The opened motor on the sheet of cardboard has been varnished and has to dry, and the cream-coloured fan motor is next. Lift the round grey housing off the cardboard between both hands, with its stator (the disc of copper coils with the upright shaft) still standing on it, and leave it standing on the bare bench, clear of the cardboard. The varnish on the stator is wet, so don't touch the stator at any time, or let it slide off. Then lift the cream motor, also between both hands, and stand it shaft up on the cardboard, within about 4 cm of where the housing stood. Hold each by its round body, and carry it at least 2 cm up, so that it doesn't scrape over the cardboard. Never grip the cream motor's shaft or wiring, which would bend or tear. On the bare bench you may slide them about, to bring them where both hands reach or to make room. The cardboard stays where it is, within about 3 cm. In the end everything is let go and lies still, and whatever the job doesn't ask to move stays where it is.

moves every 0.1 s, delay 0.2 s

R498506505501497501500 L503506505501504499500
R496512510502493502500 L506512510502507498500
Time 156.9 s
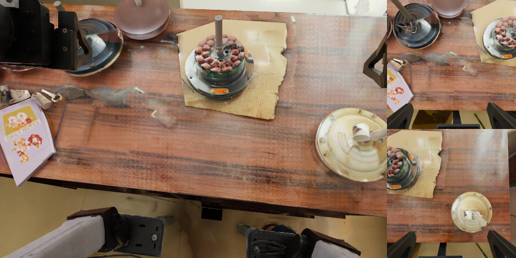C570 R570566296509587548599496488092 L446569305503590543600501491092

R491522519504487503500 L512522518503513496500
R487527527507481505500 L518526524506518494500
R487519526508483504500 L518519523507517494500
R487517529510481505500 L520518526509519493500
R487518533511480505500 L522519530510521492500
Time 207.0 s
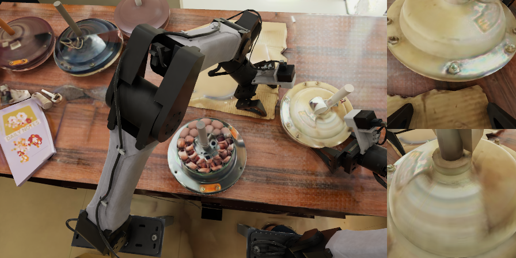C570 R579640297448552567581504559092 L548641321568568471460501408092

R488486517508494503500 L500497500
R492488513507496502500 L500498499
R496490511506496501500 L500498499
R498492511505497500500 L500498500
R500494510504497498500 L500498499
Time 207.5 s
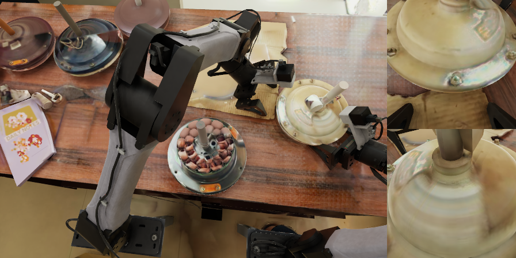C570 R578640299445552566578503562092 L548640321568567471460501408092

R501495510503497498500 L500498499
R501495510503497498500 L500498500
R501495510504497498500 L500498499
R501495510504497498500 L500498500
R501495510504497498500 L500498500
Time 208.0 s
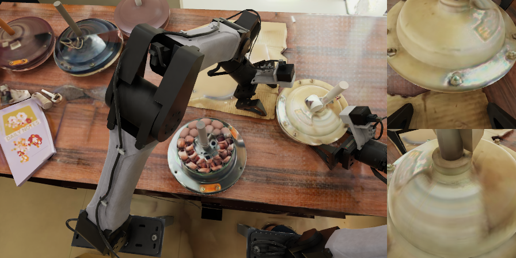C570 R578640299445552565578504563092 L548640321568567471460501408092

R501495510504498498500 L500498499
R501495510503498498500 L500498500
R501495510503498498500 L500498500
R501495510503498498500 L500498500
R501495510503498498500 L500498500
R501495510503498498500 L500498500
R501495509504498498500 L500498500
R501495509504498499500
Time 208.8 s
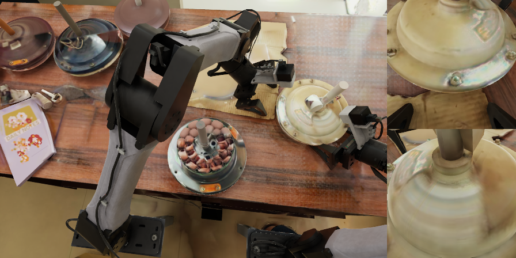C570 R578640299445553565577503564092 L548640321568567471460501408092

R500495507504499500500
R500495507504500500500
R500495506504500500500
R500495506504500500500
R500495506504500500500
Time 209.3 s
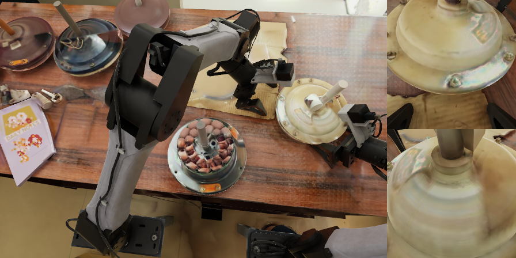C570 R578640299445554564576502564092 L548640321569566470460500408092

R500495506504500500500
R500495506504500500500
R500495506504500500500
R500495506504500500500
R500495505504500500500
R500495504504500501500
R500495503503500501500
R500495503503500501500
R501495503503500501500
R501495503503500501500
R500495503503500501500
R500495503503500501500
R500495503503500501500
R500495503503500501500
R500495503503500501500
R499493507505500502500 L501502498
R498491510506500503500 L502504497499500500500
R497491512507500503500 L507506495497500497500
R497490512507500504500 L511507492496500495500
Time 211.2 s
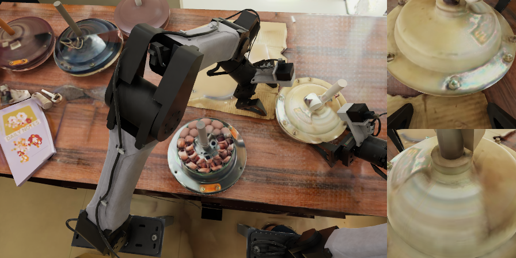C570 R578640300445554564576501565092 L548640321569566470460501408092

R498490511506500503500 L516509489494500493500
R499490509506500503500 L520509486493500492500
R500490507505501503500 L522508487494500493500
R500490506505501503500 L523506486495500494500
R501491506505501503500 L518506486496500497500
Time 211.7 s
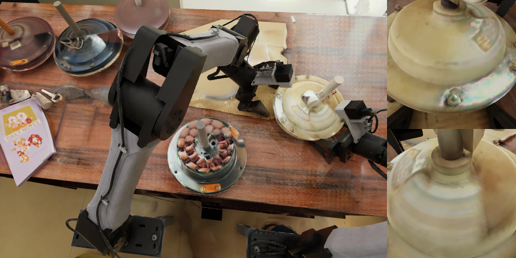C570 R577640302444553564576500565092 L551642321574560470461502408092

R501491505505501503500 L516506488496500498500
R501491505505501503500 L514506490497500499500
R501491505505501503500 L513506491
R501491505505501503500 L511506491
R501491505505501503500 L510505491
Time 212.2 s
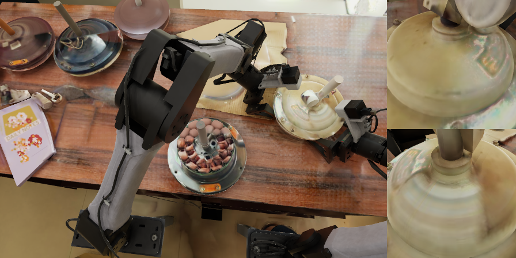C570 R577640303444552564576500565092 L557642319577555469461502408092

R500488506506500503500 L509502492498500500500
R499485507507500504500 L508499492498500499500
R498485507507500504500 L508498492
R498484508507500504500 L509497492499501498500
R498484507507500505500 L509497492
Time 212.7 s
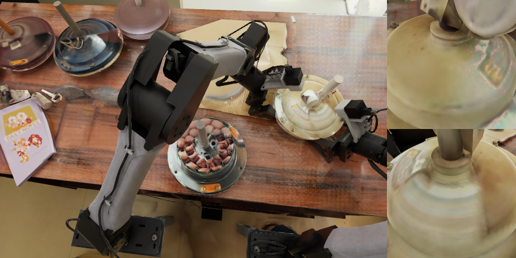C570 R577640303444552565576500565092 L558642318577555468461502408092

R498484507507500505500 L509497492
R498484507507500505500 L508497492
R498484507507500505500 L508497492
R498484507507500505500 L508497492
R498484507507500505500 L508497492
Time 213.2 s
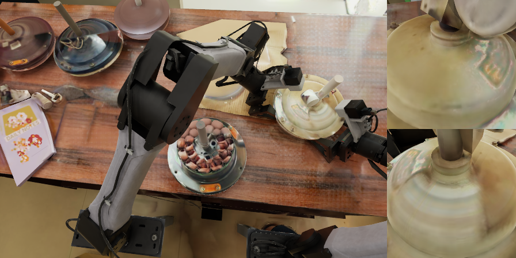C570 R577640303444552565576499565092 L559642318578554468461502408092

R498484507507500505500 L508497492
R498485506507500505500 L508497492
R497486505506500504500 L508497492
R497487504505500504500 L507497492
R497488504505500504500 L506497493
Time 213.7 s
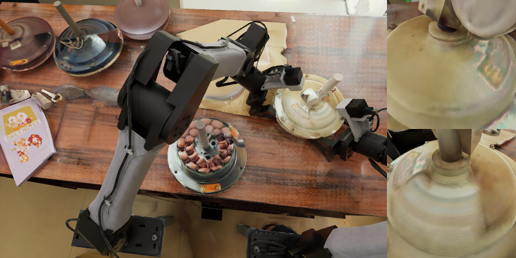C570 R577639304444551566576499565092 L559643318578554469462502408092

R497488504505500504500 L506497493
R497488504505500504500 L507497493
R497488504505500504500 L506497493
R497488504505500504500 L506497493
R497488504505500504500 L507497493
R497488504505500504500 L506497493
R497488504505500504500 L506497493
R497488504505500504500 L506497493
R496483508508500505500 L506491494500502497500
R495478511510499505500 L506486496500503495500
R495479511510499505500 L506486496500503495500
R495479511510499505500 L506486496501503495500
R495479511510499505500 L506486496501503495500
R495479511510499505500 L506486495500503495500
R495479511510499505500 L506486495501503495500
R495479511510499505500 L506486495501503495500
R495479511510499505500 L506486495501503495500
R495479510510499505500 L506486495501503495500
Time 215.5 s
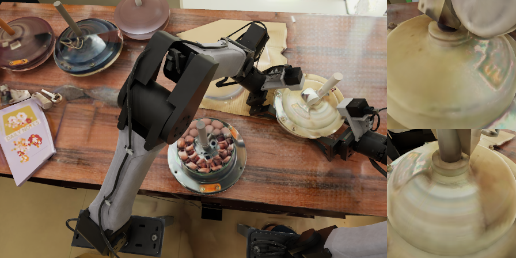C570 R577639304444551566576498565092 L559643318578554469462501407092

R494479510510499505500 L506486495501503495500
R494479510510499505500 L506486495500503495500
R494479510510499505500 L506486495500503495500
R494479510510499505500 L506486495500503495500
R494479510510499505500 L506486495501503495500
R494479510510499505500 L506486495501503495500
R494479510510499505500 L506486495501503495500
R494479510510499505500 L506486495501503495500
R494479510510499505500 L506486495501503495500
R494479510510499505500 L506486495501503495500
R494479510510499506500 L506486495501503496500
R494479510510499506500 L506486495501503496500
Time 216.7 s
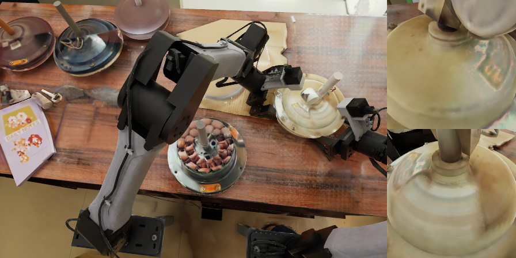C570 R577639304444551566576498565092 L559643318579553469463501407092

R494479510510499506500 L506486495500503496500
R494479510510499505500 L506486495501503496500
R494479510510499505500 L506486495501503496500
R494479510510499506500 L506486495501503496500
R494479510510499506500 L506486495501503496500
R494479510510499506500 L506486495501503496500
R494479510510499505500 L505486495500503496500
R494479510510499506500 L505487495500503496500
R494479510510499506500 L505487496500503496500
R494479510510499506500 L505487496500503496500
R494479510510499506500 L505487495501503496500
R494479510510499506500 L505487495501503496500
R494479510510499506500 L505486496501503496500
R494479510510499506500 L505487495500503496500
R494479510510499506500 L505487495500503496500
R494479510510499506500 L505487495500503496500
R494479510510499506500 L505487496501503496500
R494479510510499506500 L505487495500503496500
R494479510510499506500 L505487496500503496500
R494479510510499506500 L505487496500503496500
R494479510510499506500 L505487496501503496500
R494479510510499506500 L505487496501503496500
R494479510510499506500 L505487496500503496500
R494479510510499506500 L505487496500503496500
R494479510510499506500 L505487495501503496500
R494479510510499506500 L505487496501503496500
R494479510510499506500 L505487496500503496500
R494479510510499506500 L505487496500503496500
R494479510510499506500 L505487496500503496500
R494479510510499506500 L505487496501503496500
R494479510510499506500 L505487496500503496500
R500500500500500500500 L500500500500500500500
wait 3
R497485505507499503500 L507484496501504492500
R495470509513499506500 L515468493502507484500
R495461510517499508500 L517456491502509479500
R494451511521499510500 L519444489502512473500
R493449510522499511500 L517442488502513473500
R493449509523499511500 L516439488503513472500
R492448510524499511500 L515438489503513472500
R492448510524499512500 L514437489504513472500
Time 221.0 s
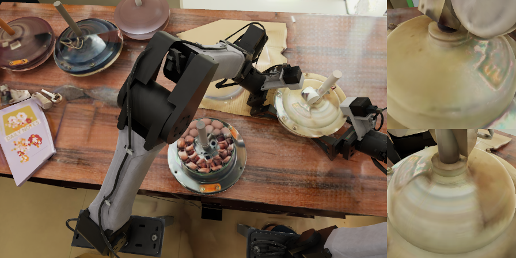C570 R578637304444549567576498565092 L560642318581550468463501407092

R492446510525500513500 L513434490504514471500
R492445509525500513500 L513432489504514471500
R490445509525499513500 L512430490505515471500
R487445509525499513500 L511429489505515471500
R485446510525498514500 L509426492506515471500
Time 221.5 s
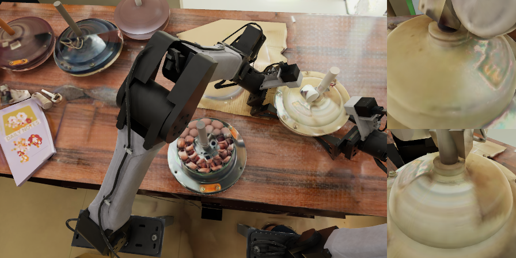C570 R578634304444545569576495565092 L560640318583544467463501407092

R486449510524498513500 L509428492506514471500
R484449511523498514500 L508426494506514471500
R485452510522498513500 L509428493507514472500
R482456515520497511500 L504427498508513472500
R483459513519497510500 L505428497509512473500
